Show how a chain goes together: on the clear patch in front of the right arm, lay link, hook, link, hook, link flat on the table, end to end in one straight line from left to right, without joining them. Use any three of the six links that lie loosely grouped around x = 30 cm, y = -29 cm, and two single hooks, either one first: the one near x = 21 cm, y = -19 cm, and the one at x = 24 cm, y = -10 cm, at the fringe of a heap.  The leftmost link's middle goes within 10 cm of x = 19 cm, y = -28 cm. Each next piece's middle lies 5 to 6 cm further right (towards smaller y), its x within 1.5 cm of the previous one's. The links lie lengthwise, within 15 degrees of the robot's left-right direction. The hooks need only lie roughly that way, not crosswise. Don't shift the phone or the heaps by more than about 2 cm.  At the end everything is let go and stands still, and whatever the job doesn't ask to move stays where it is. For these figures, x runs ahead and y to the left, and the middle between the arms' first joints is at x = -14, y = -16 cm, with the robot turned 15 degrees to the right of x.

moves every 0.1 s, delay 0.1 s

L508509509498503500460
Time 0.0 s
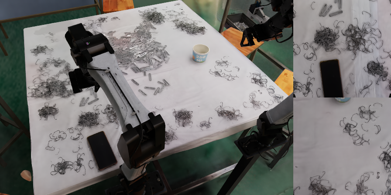C548 R607632448482587546593500536095 L459638389486588545594499533094

L516518518497507500460
L517520519496507500460
L517523522495507500477
L516522524496506501487
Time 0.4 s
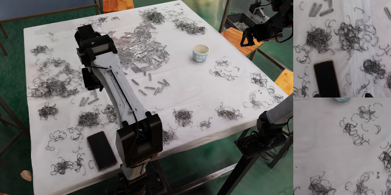C548 R607632448482587546593500536095 L464643394490590542597499524035

L518524526496507501500
L519526526495507501500
L519526527496507501500
L520527528496507501500
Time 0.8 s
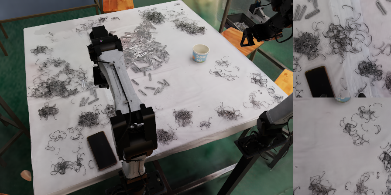C548 R607632448482587546593500536095 L471650401494592539599501515033

L515521522497504501500
L515521522497504501500
L517522523497505501500
L521527526495507501500
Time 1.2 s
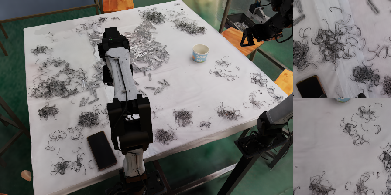C548 R607632448482587546593500536095 L477657409496593536600502505033

L517524521496505500500
L516524521496505500500
L518522522496505501500
L522526526495507501500
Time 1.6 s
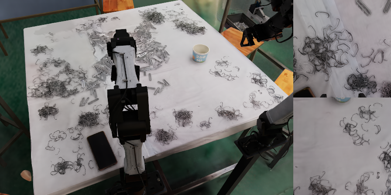C548 R607632448482587546593500536095 L483664416499595532600502498033

L519520522496506501500
L517516524498506501500
L517514526499506501500
L522518530498508501500
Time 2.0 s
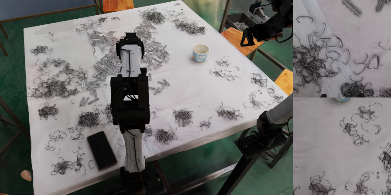C548 R607632448482587546593500536095 L489673422501597526600502490033

L519517524498507501500
L519518522497507501500
L519518524497508501500
L523520529497510501500
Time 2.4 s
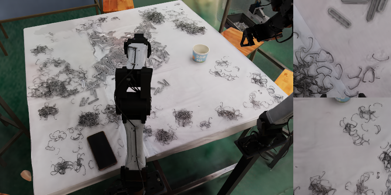C548 R607632448482587546593500536095 L495680430502597523599502483033

L519518522497509501500
L520520519496509501500
L520520521495509501500
L522521524495510501500
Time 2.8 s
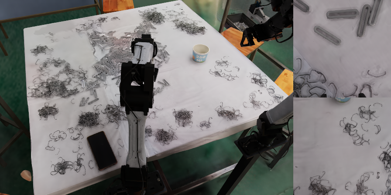C548 R607632448482587546593500536095 L502686438503598520597502475033

L517518514494509501500
L515517507493509501500
L512513505493509501500
L513513507493509501500
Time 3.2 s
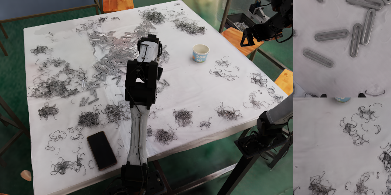C548 R607632448482587546593500536095 L507692446504598518594502467033

L513514504492509500500
L510511497492507500500
L506511492493506500500
L504511490494505500500
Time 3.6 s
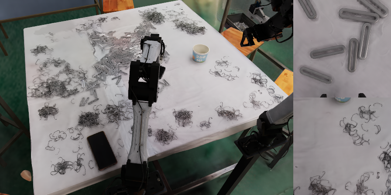C548 R607632448482587546593500536095 L509695450504599515592502460033

L504512492494504500500
L504515492494504500500
L504518492493504500500
L505517493494504500500
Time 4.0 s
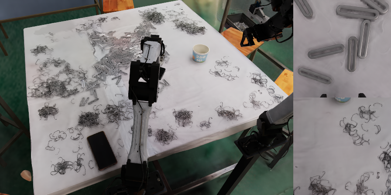C548 R607632448482587546593500536095 L509697450504599514591502458033

L505515493494504499500
L505510494495503499500
L505508494496503499500
L504505495497502499500
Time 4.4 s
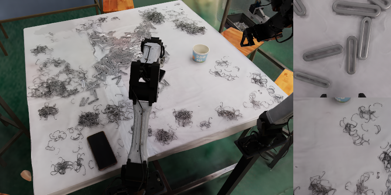C548 R607632448482587546593500536095 L509700449504599511590501457033

L504505495497502499500
L504505494496502499500
L504505494496502499500
L504504495497501499500
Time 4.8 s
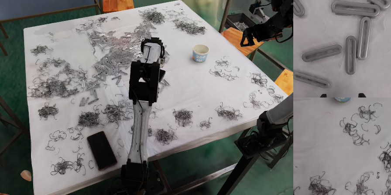C548 R607632448482587546593500536095 L510700449505599511590501456033

L503503496
L502500497
L501500498
hold
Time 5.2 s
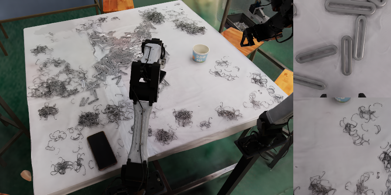C548 R607632448482587546593500536095 L511701448505599509589499455033

hold
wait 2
L504510504503499500500
L508518507505498500500
L509523508506497500500
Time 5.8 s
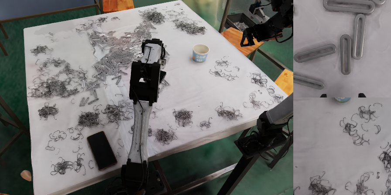C548 R607632448482587546593500536095 L511703448506599509589499455033

L506520507504497500500
L502514507503497500500
L498513506501497501500
L497514502
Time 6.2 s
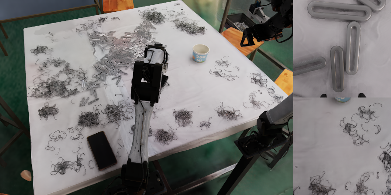C548 R607632448482587546593500536095 L514708448506599511589499455033

L496514500499498501500
L496512500499498501500
L496509500
L496511499
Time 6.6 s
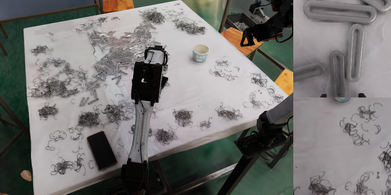C548 R607632448482587546593500536095 L514710448506599509589499455033

L496512499
L496513498
L496513498
L496511498
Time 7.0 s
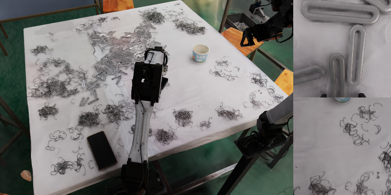C548 R607632448482587546593500536095 L514712448506599509589499455033

L496509499
L496507499
L496507499
L496507499
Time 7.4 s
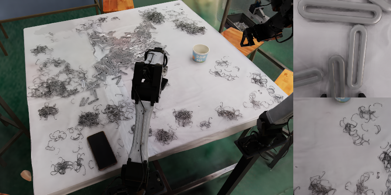C548 R607632448482587546593500536095 L514713448506599509589499455033

L496507498
L497507498
L497506498
L497506498499499501495
L497507498499499501495
L498506498498499501490
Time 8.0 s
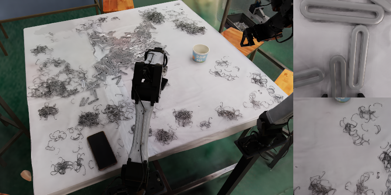C548 R607632448482587546593500536095 L513713449505599510590500456029

L500506497498499500490
L499506497498499500490
L499506497498499500490
L499506497498499500491
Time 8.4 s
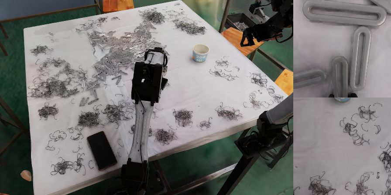C548 R607632448482587546593500536095 L513713449505599510590500456016

L500506497498500500494
L500506497
L500506497
L500506497
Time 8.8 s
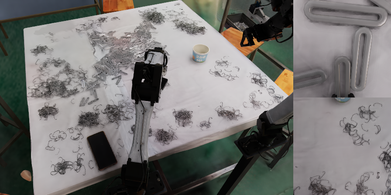C548 R607632448482587546593500536095 L513713449505599510590500456012

L502483502503501499505
L504460507508501497500
L509448502508508497500
L514435497508514498500
L522435488508521498500
L530439482509525499500
L535457477508528498500
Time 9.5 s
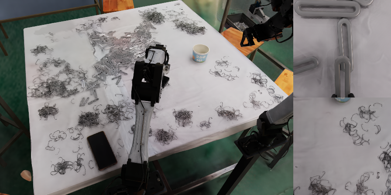C548 R607632448482587546593500536095 L516706446507599510585500447012

L535476472506529499500
L524483484506521499500
L519490491508519498500
L517489499510518497500
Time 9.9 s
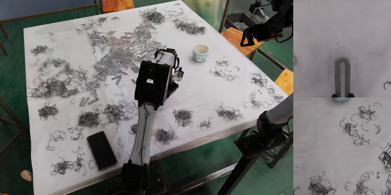C548 R607632448482587546593500536095 L525706435508600505569498428012

L516490499510517497500
L515484503510514497500
L514482507509510497500
L510481509508507497500
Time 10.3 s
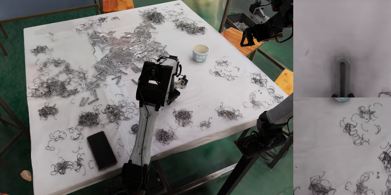C548 R607632448482587546593500536095 L528713431508600504559498419012

L506484509507504497500
L504486507505503498500
L504488505504503498500
L504487505504503498500
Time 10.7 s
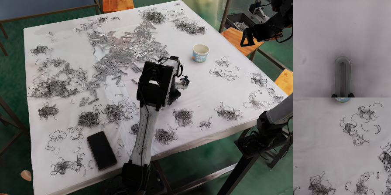C548 R607632448482587546593500536095 L529713432509599505557499418012

L504487505504503498500
L504487505504502498500
L504487505504502498500
L504488504503502498500
L503488504503502498500
L503490504503502498500
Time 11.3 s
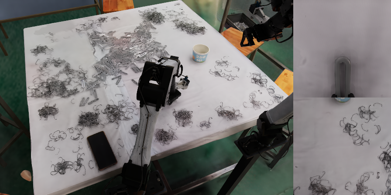C548 R607632448482587546593500536095 L529713432509599505557499418012

L503491504502502499500
L502493503
L501495502
L501496502
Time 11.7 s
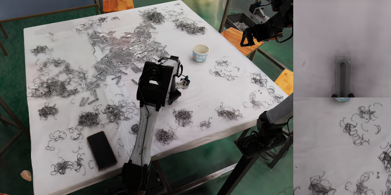C548 R607632448482587546593500536095 L529713432510599505556499417012

L501498502501500500500
L501498501
L501497501
L501497501
L501497501
L501497501
L501497501
L501497501
L501497501
L501497501
L501498501
L501498501
L500498501
L500498501
L500498501
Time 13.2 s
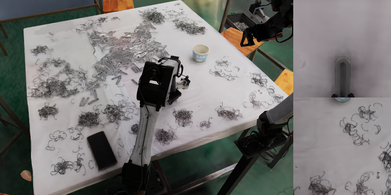C548 R607632448482587546593500536095 L529713432510599506555499417012

L499498501
L499498501
L499498501
L499498501
L499498501
L499498501
L500498501
L500498501
L500498501
L500498501
L500498501
L500498501500500500514
L500498501500500500511
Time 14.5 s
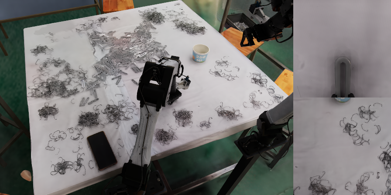C548 R607632448482587546593500536095 L530713432510599506555499417014

L500499500500500500507
hold
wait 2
L501481503504500498500
L503462507509500496500
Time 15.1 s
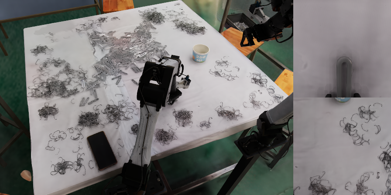C548 R607632448482587546593500536095 L530712433510599506555500417024

L497453505507494497500
L490454500503488498500
L477473492497482500500
L466489487494477501500
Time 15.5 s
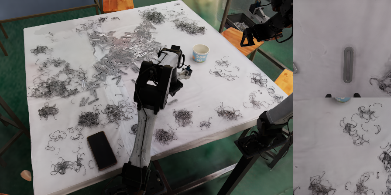C548 R607632448482587546593500536095 L530697434513598515559505419024

L459500483492474502500
L457506481491473503500
L457508481492473503500
L458508481492473503500
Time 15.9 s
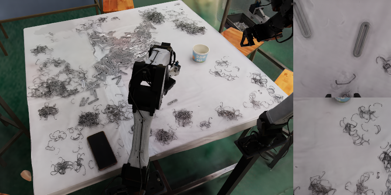C548 R607632448482587546593500536095 L517694430509599512578500437024

L458507481493473503500
L459505483493473503500
L459511483493473503500
L462517483493475503500
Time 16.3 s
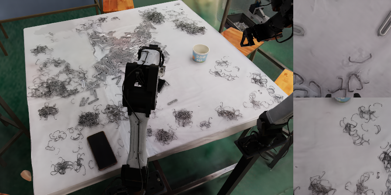C548 R607632448482587546593500536095 L507694426506599509590498456024

L470518485494481503500
L476519488495482503500
L481517493497483503500
L482517494497483503500
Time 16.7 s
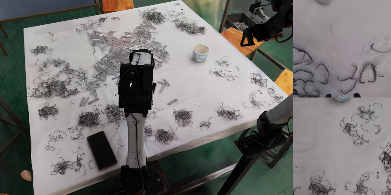C548 R607632448482587546593500536095 L499698422504600503597497475024

L486513496498487503500
L490514498498490503500
L493516498498492503500
L494519498497493503500
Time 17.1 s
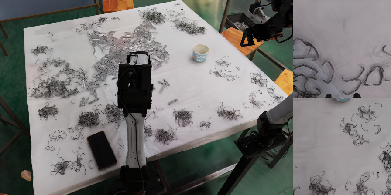C548 R607632448482587546593500536095 L496699422503600503599497486024

L494521497497494502500
L494523497496494502500
L495525496496494502500
L495524496495495502500
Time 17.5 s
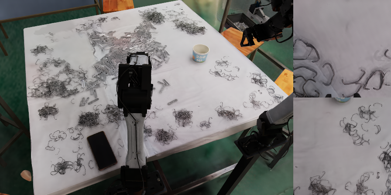C548 R607632448482587546593500536095 L496700422503600504600497491024

L495523495495496502500
L495522495495497502500
L495520495495497502500
L495520494495497502500
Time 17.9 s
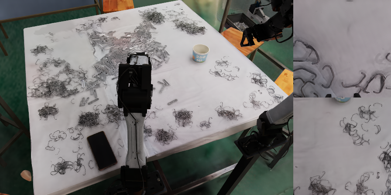C548 R607632448482587546593500536095 L496701422503600504600497492024

L494520494495498502500
L495517494496498502500
L496510497497499502500
L497502500
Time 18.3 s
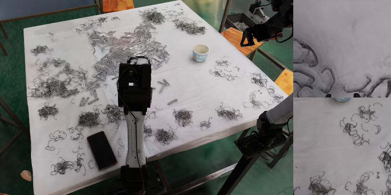C548 R607632448482587546593500536095 L495706421502600500600498494024

L499499502
L499498502
L500498502
L500498502
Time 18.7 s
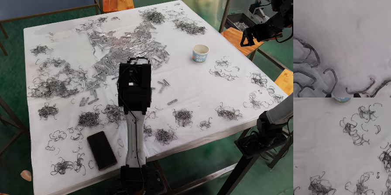C548 R607632448482587546593500536095 L495707420501600499600499494024

L500498502
L500498502
L500498502
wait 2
L500501498
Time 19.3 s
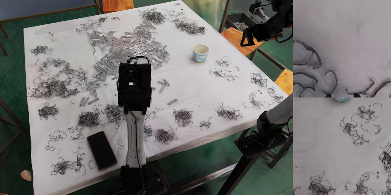C548 R607632448482587546593500536095 L495706421501600501600499494024

L500501498
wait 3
L496503500504500500500
L491505502508500500500
L492509500506500500500
L495506501504501500500
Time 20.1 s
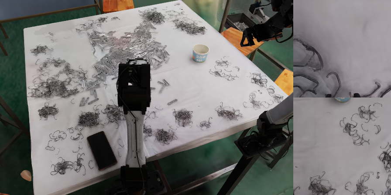C548 R607632448482587546593500536095 L493710419501600499600499496024

L500498507505502500500
L501500505504502500500
L502503502502502500500
L501505500
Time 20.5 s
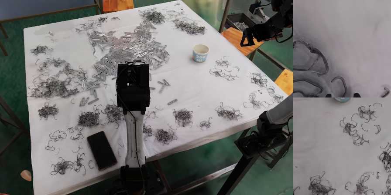C548 R607632448482587546593500536095 L492711420501600502600499496024

L501507498499501500500
L502508497
L501510497
L501510497
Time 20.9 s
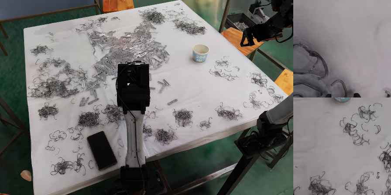C548 R607632448482587546593500536095 L492712420501600501600499496024

L502508498
L502507497
L501505498
L501505498
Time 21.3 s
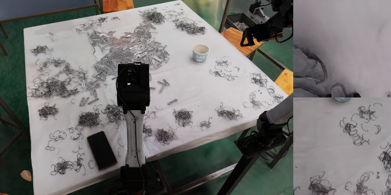C548 R607632448482587546593500536095 L492713420501600501600499496024

L501504498
L501504498
L501504498
L501504497
L502504497499501500481
L501504497499501500481
L502504497499501500492
